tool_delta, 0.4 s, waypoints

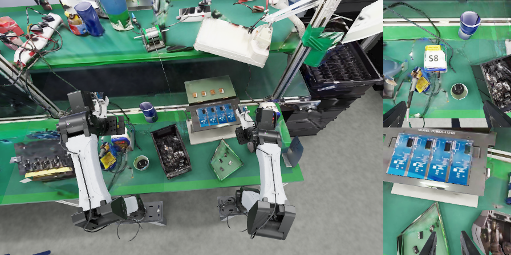R 193 797 405, -24 81 54, 94 5 34, 31. L -325 673 367, -4 89 46, 100 1 7, 95. Camera 980, -2 88 47, 100 2 0

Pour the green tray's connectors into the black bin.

R453476577515528469499
